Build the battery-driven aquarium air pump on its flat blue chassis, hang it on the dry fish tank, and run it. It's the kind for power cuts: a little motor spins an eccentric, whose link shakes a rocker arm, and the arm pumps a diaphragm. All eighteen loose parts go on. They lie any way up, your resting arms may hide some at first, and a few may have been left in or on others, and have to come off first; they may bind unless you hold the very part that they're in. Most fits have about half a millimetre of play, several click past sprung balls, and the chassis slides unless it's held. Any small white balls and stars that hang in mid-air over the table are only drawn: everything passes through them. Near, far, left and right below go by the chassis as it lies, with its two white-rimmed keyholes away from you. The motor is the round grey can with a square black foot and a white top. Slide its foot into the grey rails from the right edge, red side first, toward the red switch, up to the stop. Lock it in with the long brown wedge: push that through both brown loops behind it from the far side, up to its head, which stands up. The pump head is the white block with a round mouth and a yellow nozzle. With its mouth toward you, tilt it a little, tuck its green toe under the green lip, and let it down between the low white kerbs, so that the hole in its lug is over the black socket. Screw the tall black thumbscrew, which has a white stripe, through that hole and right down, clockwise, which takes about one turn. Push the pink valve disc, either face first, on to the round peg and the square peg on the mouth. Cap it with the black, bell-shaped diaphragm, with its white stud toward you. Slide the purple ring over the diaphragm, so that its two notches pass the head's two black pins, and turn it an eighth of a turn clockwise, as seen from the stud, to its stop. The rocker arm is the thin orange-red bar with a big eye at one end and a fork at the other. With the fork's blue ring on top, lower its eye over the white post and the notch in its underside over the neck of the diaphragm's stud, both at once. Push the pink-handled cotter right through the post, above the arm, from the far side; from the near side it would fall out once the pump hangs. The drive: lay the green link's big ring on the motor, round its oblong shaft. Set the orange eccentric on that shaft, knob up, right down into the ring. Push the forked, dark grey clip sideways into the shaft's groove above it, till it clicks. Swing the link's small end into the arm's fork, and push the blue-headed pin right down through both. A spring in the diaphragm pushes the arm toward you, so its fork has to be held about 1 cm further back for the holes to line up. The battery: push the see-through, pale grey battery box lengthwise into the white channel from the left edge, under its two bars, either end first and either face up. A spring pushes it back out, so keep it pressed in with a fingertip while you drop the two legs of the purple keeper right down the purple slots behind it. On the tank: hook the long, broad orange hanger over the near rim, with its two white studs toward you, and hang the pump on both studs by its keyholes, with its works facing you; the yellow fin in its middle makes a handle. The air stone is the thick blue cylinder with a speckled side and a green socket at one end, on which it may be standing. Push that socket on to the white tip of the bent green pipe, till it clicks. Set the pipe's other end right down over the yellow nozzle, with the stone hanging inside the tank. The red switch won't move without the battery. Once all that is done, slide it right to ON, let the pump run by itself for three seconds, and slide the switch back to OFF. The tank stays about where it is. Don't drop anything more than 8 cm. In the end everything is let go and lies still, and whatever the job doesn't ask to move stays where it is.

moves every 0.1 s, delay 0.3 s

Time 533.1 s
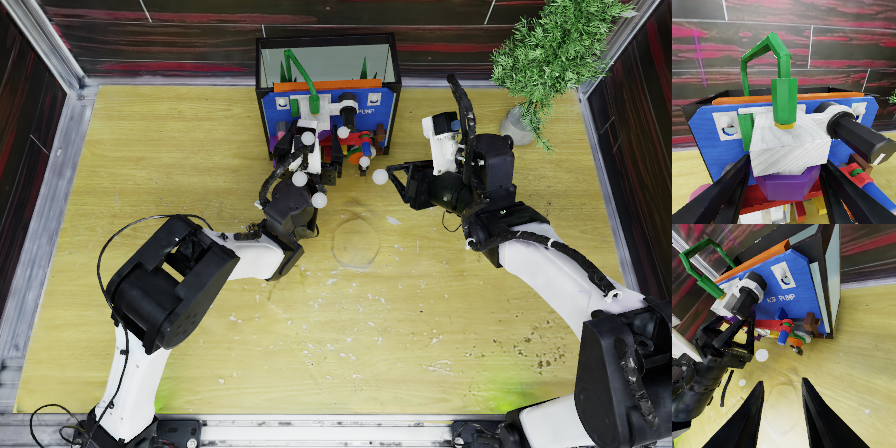C566 R530672356439548563578546542039 L495670377512491599599500488063

L500500499500496500500
L502500498500493500500
L500500499500490500500
L499500499500489500500
L499500499500488501500
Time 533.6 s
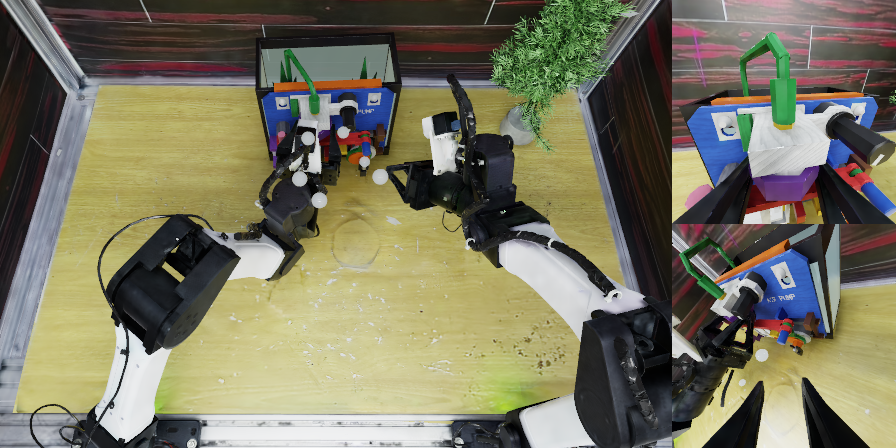C566 R530672356439548563578546542039 L495670377513491599599500487057

L498500499500488501500
L498500499499488501500
L498500498499488501500
L498500498499488501500
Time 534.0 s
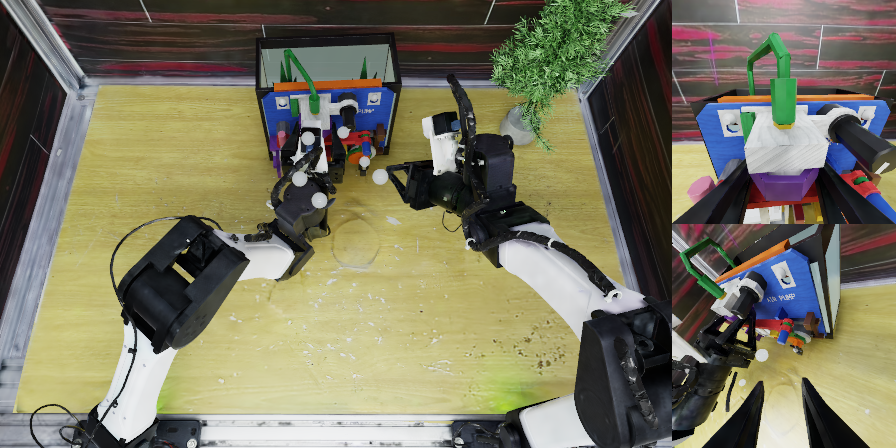C566 R530672356439548563578546542039 L496670377501490599600499499057

L498500498499488501500
L498500498499488502500
L498500498499488502500
L498500498499491502500
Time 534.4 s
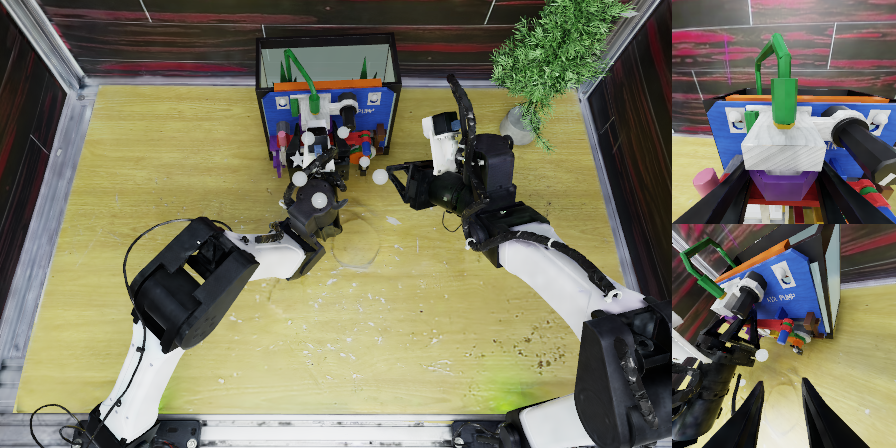C566 R530672356439548563578546542039 L496670377492490599600499508057

L499500498499495502500
L499500498500497502500
hold
hold
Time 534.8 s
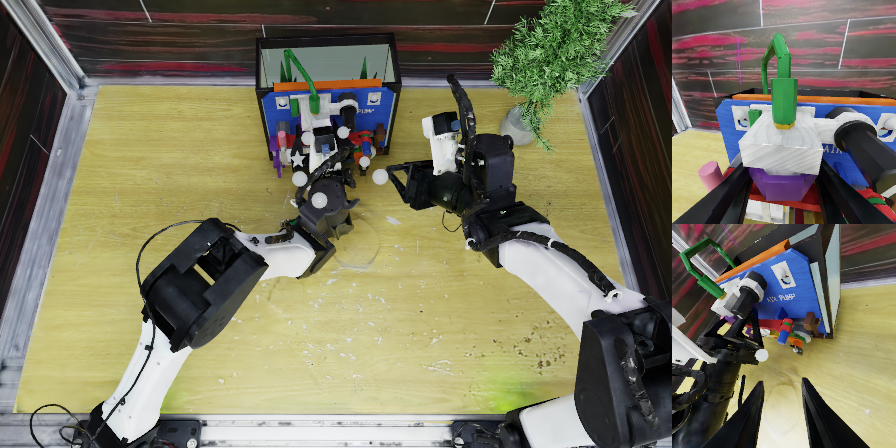C566 R530672356439548563578546542039 L496670377481490598598499519057

hold
hold
hold
L499500500500500499512
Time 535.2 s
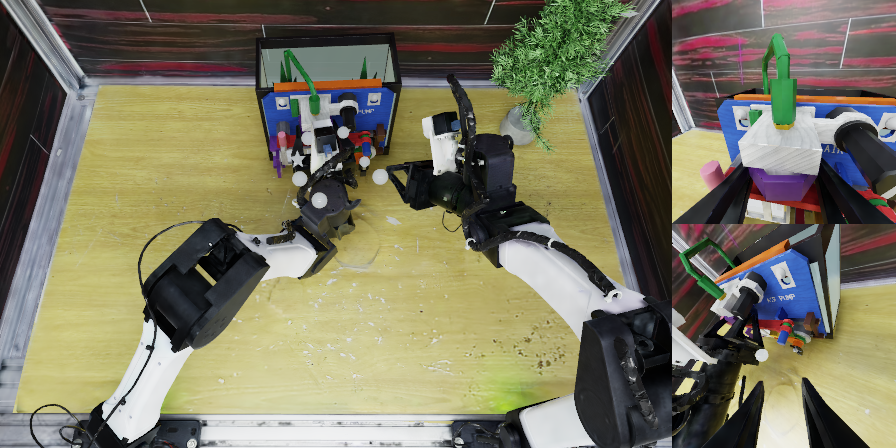C566 R530672356439548563578546542039 L495670377480490597598500520057

L497500501500500498512
L498500501500501498508
hold
L500500500500506498500
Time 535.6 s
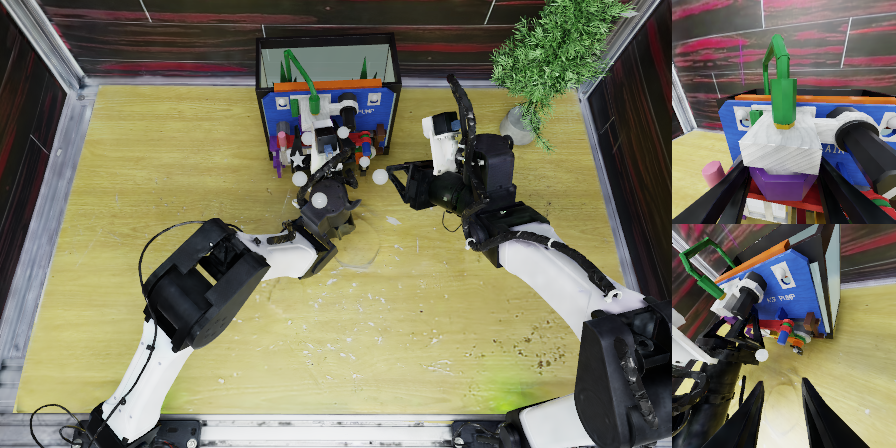C566 R530672356439548563578546542039 L495670377479490597598501521064

L501500500500511498500
L501500500500516499500
L500494500501518498500
L500486501502519497500
L501486500502520497500
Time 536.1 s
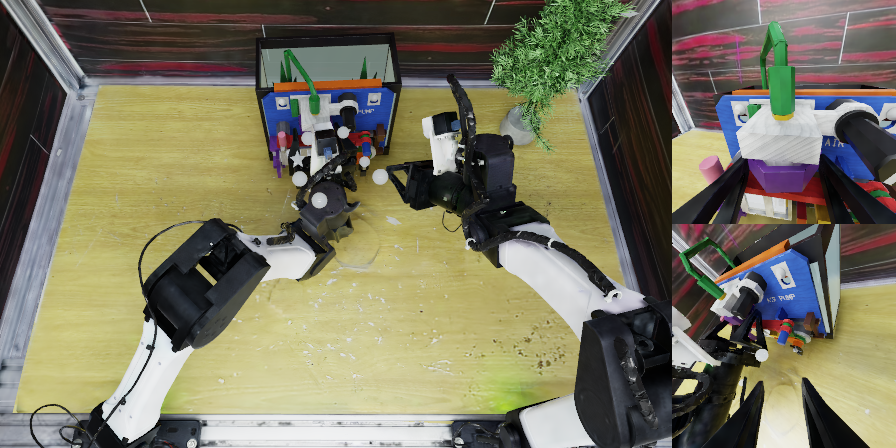C566 R530672356439548563578546542039 L495673376483491598598502518067

L502486499502520496500
L503485498502521496500
L503485498502516496500
L502485499502511495500
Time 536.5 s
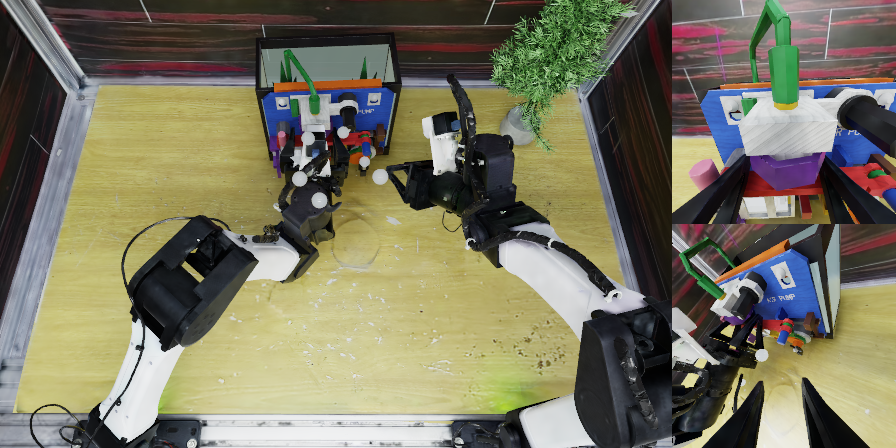C566 R530672356439548563578546542039 L495674377498492600600504502068

L501486499501506495490
L499487498501505496490
L499487498501504496494
L499488498501503496500
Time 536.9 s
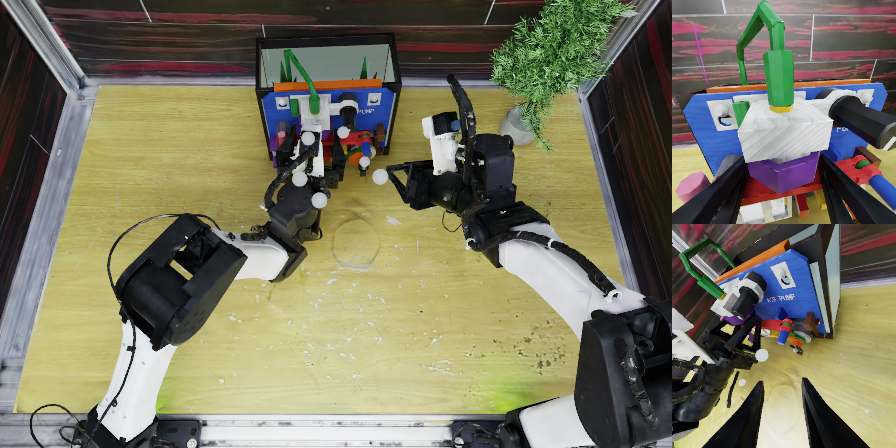C566 R530672356439548563578546542039 L495674377510492599599504490068

L498488498501502496500
L499491498501502498500
L499492499
L499492500
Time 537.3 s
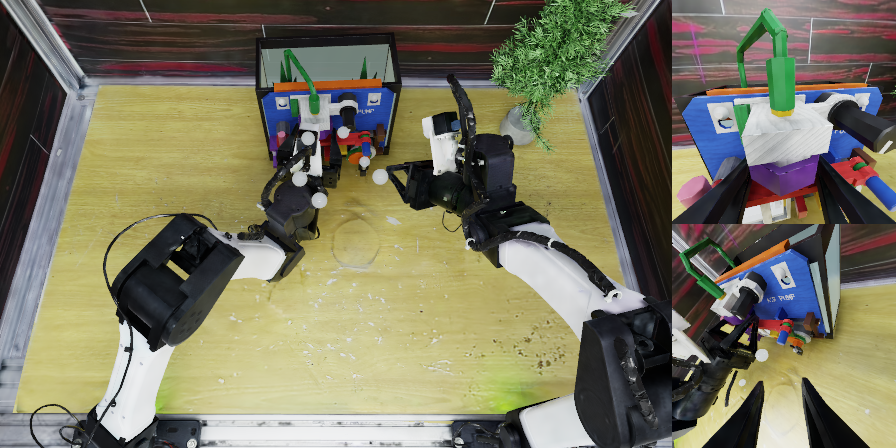C566 R530672356439548563578546542039 L495673377512492599599502488059

L500492500502497498500
L501493499502494498500
L501493499502492498500
L499492500502489498500
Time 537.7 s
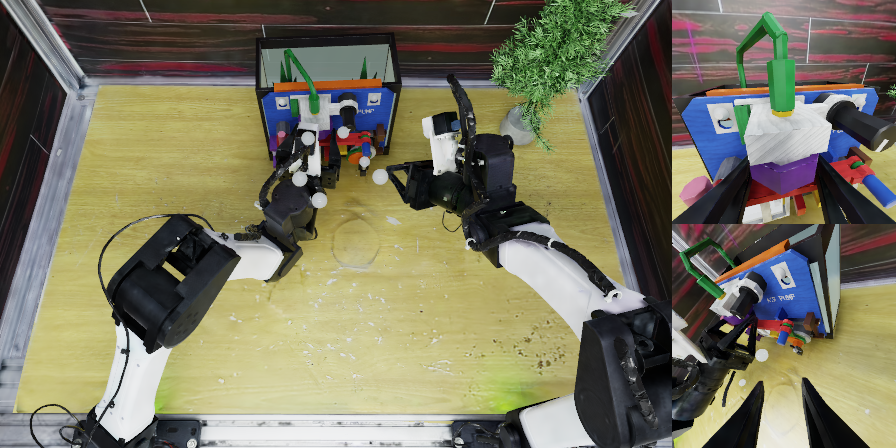C566 R530672356439548563578546542039 L495673376514493599599501486059

L500493501502488498500
L500493502502488498500
L500493503503488498500
L499493503504488498500
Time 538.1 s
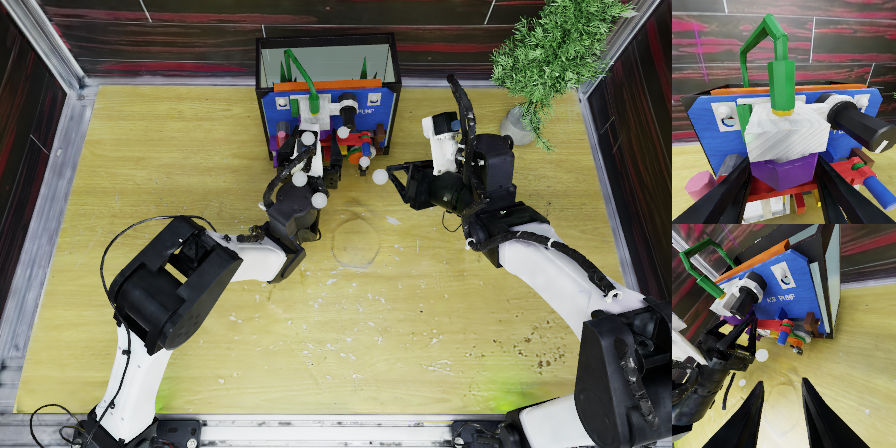C566 R530672356439548563578546542039 L495673376510493599599501490059

L499493503504487497500
L500494503504487497500
L500494503504487497500
L500494504504488497500
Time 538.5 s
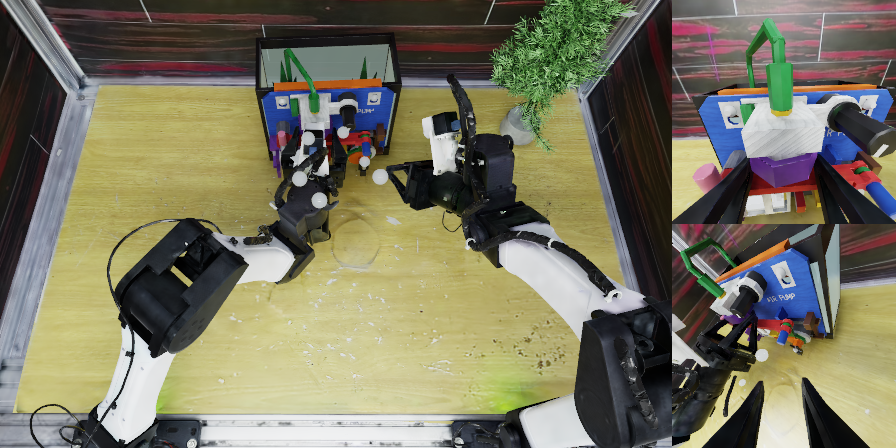C566 R530672356439548563578546542039 L496672375500494600600502500059

L500494503504488497500
L500494503504488497500
L500494503504491497500
L500494502504494497500
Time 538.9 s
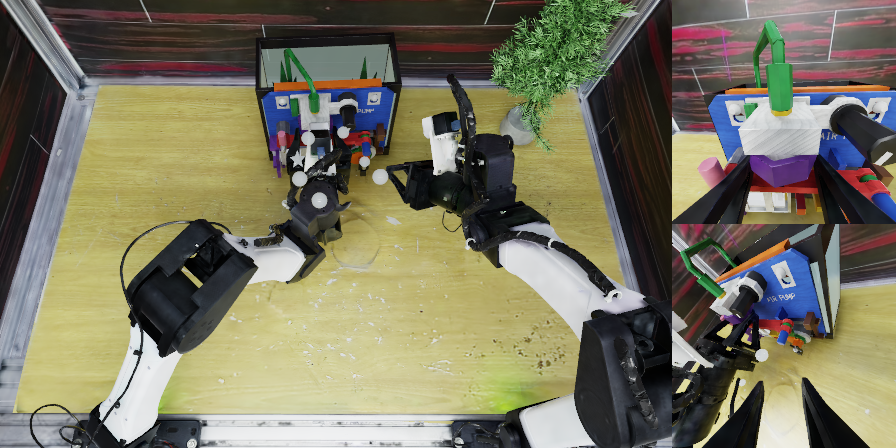C566 R530672356439548563578546542039 L496672375490494599599503510059

L500494502504496497500
L501494502504497497500
L501494502504497496500
L501494502504498496500
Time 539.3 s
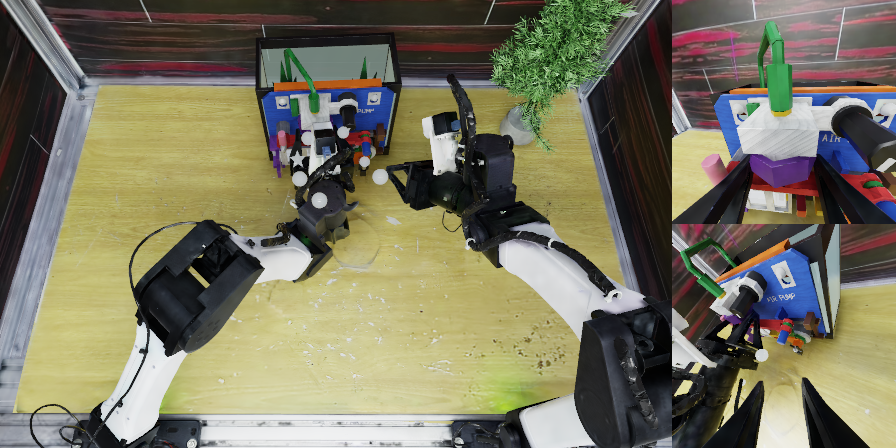C566 R530672356439548563578546542039 L496672375484494599599503516059

L500495502504499497500
L500494502504500497500
L500494501503500498500
L500494501502501498500
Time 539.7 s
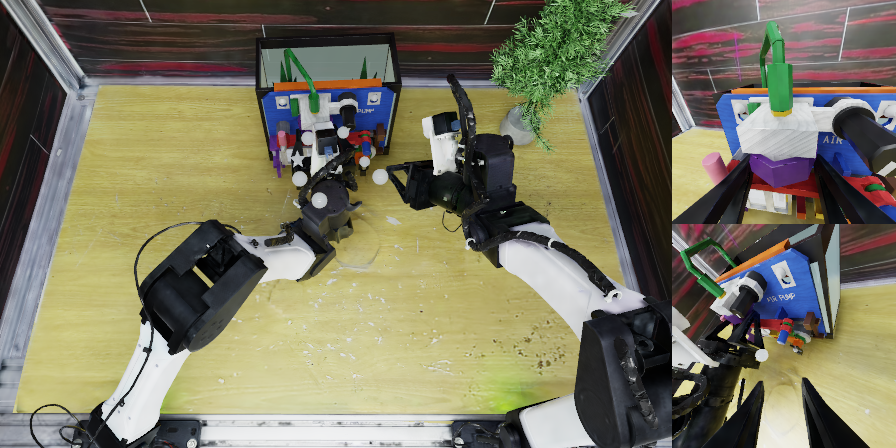C566 R530672356439548563578546542039 L496672376481493598598503519059

L500494501
L500495501
L500498500
L500501500
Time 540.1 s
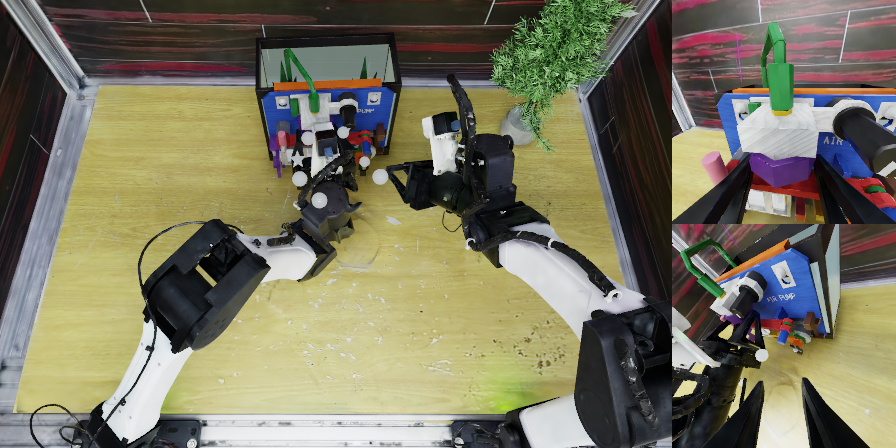C566 R530672356439548563578546542039 L496672376480492598598502520059

hold
L500501500501501499510
L500501500501501499510
L500504500499500500506
L501516499495501505500
L502518499494501506500
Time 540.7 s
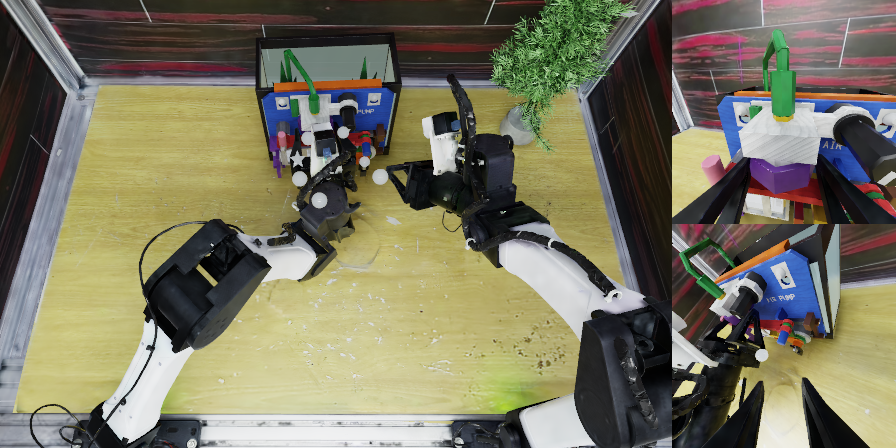C566 R530672356439548563578546542039 L496670376480489597598497520065

L502518499494501506500
L501517499494501505500
L501516499495501505500
L502514499496501504500
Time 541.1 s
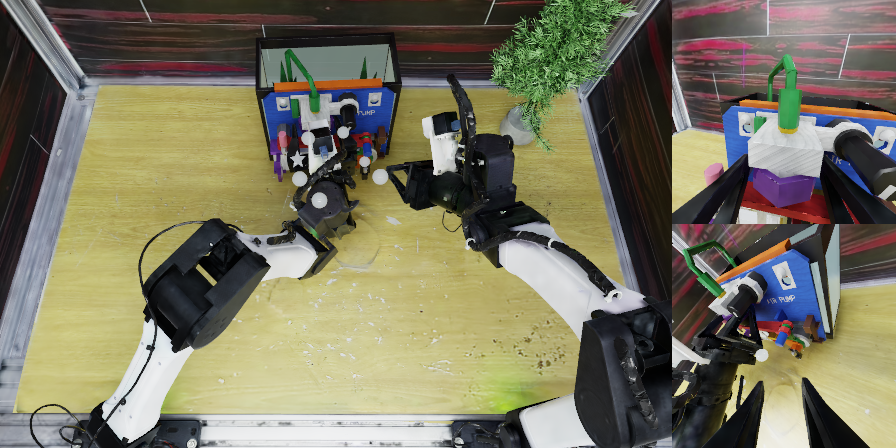C566 R530672356439548563578546542039 L495668376480487597598494520067

L502512499496501504500
L501511499496500504500
L500511499497500503500
L500508499498500502500
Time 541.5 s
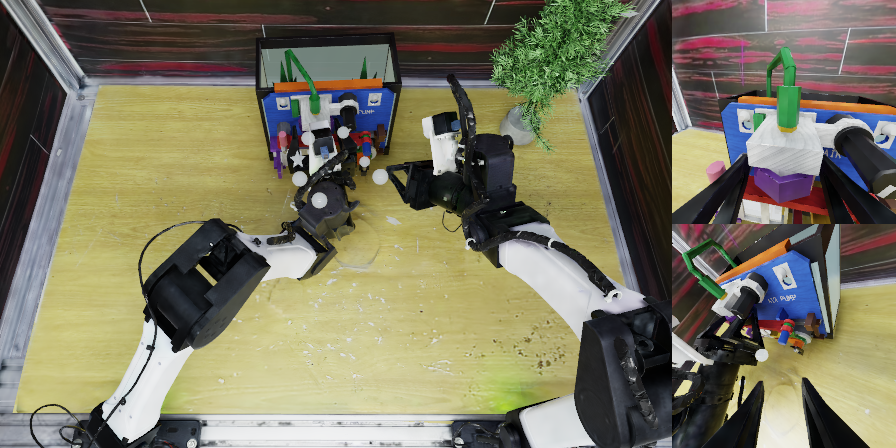C566 R530672356439548563578546542039 L495669376480488597598496519067

L500505499
L501504500
L501503500
L501502500
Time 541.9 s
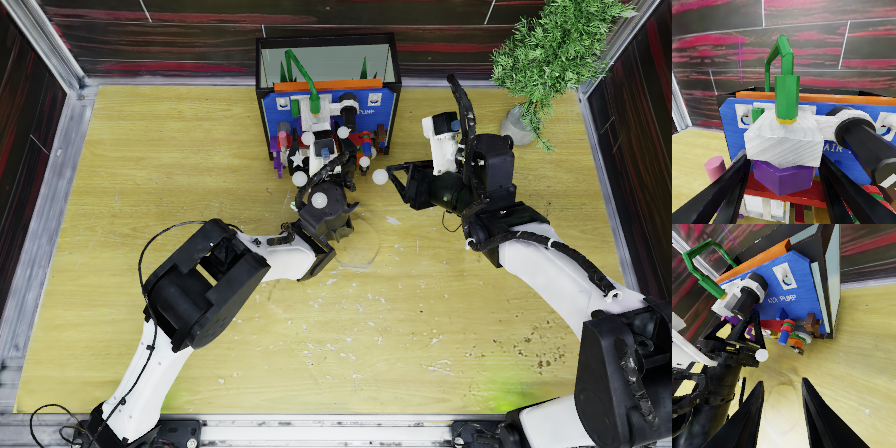C566 R530672356439548563578546542039 L495671376481490598598498519067

L500502500
hold
L500502500
hold
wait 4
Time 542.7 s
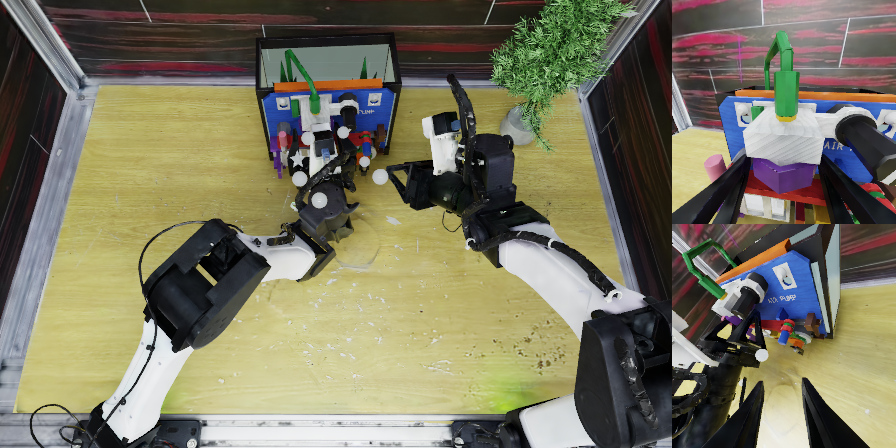C566 R530672356439548563578546542039 L495672376481490598598499519067

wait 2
L499499501
L498498501500501500500
L498498501500503501500
L498497502500504501500
L498495502501504500500
L498490503502504499500
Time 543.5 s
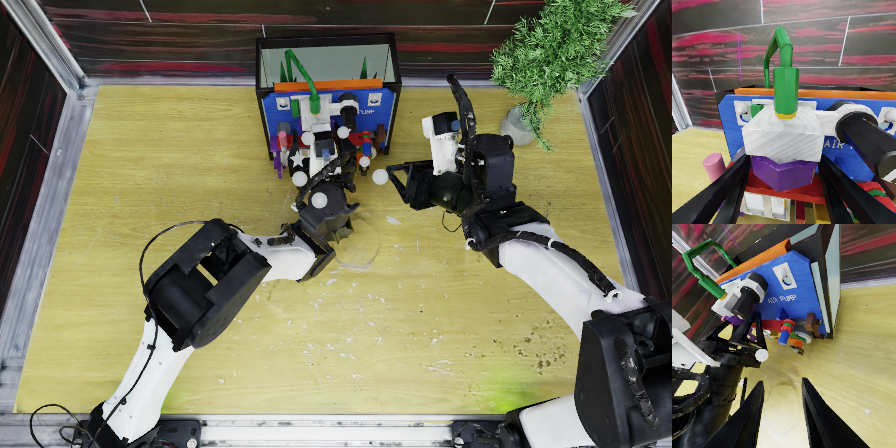C566 R530672356439548563578546542039 L496672376481491598598499519067

L498488502502505499500
L498487502502505499500
L498485502503505498500
L498484501503505499500
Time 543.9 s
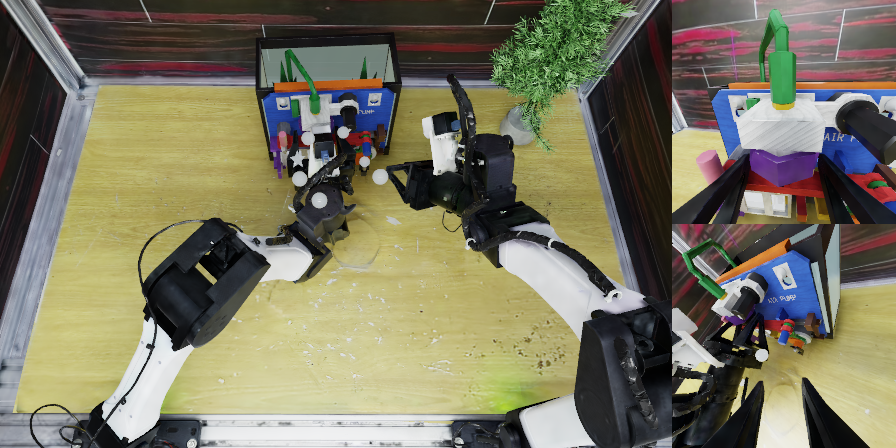C566 R530672356439548563578546542039 L496674376485491598599501515067

L497483501502505499500
L497483501502505499500
L497482501502505499500
L497482501502504499500
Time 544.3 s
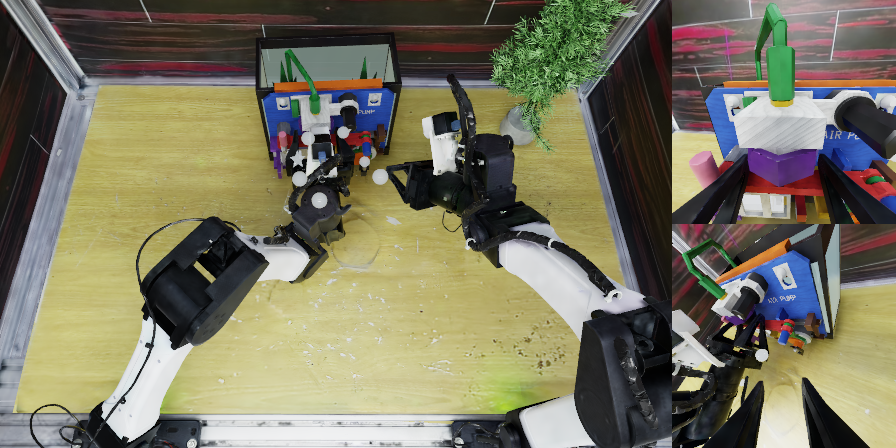C566 R530672356439548563578546542039 L496675377490491599599501510067

L497481501502504499500
L497481501502504499500
L497480501503504499500
L497479502503504498500
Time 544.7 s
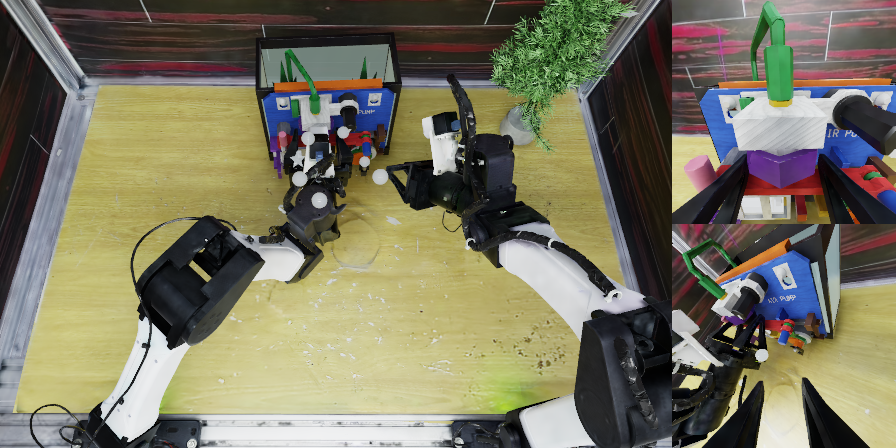C566 R530672356439548563578546542039 L496675377495491599600502506067

L497480502503503498500
L496480501503502498500
L496480501503501498500
L496480500503501498500
